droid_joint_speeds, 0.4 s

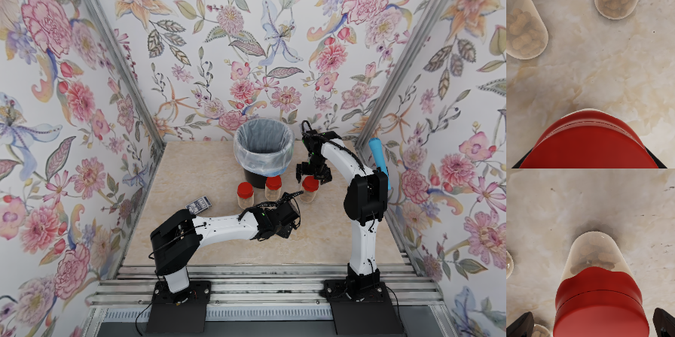R joints 15 122 113 -81 0 22, 394 -200 128, 0 0 -100, -12 -99 0, 94. L joints -65 100 67 -26 -18 -30, 225 -55 101, 50 -31 -81, -51 -86 1, 72. Camera -141 49 872, 63 0 -77, -1 -100 0

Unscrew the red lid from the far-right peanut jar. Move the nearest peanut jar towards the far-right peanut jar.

[0.00, 0.00, 0.00, 0.00, 0.01, -0.01, 0.00, 0.00, 0.00, 0.00, 0.00, 0.00, 0.00, 0.45]
